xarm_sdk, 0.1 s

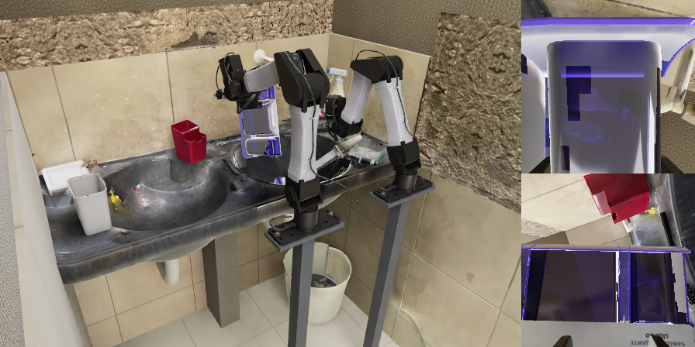R 385 -7 118, 38 92 -4, -31 9 -95, 50. L 433 78 252, 55 -78 -29, 34 -10 93, 63. Camera -682 735 663, 75 -45 -49, -51 -86 0
right.set_servo_cartesian([385.0, -7.5, 118.3, -92.4, 18.7, -23.0])
right.set_gripper_position(463)
left.set_servo_cartesian([432.6, 78.3, 252.3, 107.1, 12.4, 39.0])
left.set_gripper_position(581)

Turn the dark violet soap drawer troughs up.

right.set_servo_cartesian([381.3, -5.1, 115.9, -92.1, 18.9, -22.5])
right.set_gripper_position(460)
left.set_servo_cartesian([425.6, 71.5, 264.5, 104.5, 11.8, 36.3])
left.set_gripper_position(201)
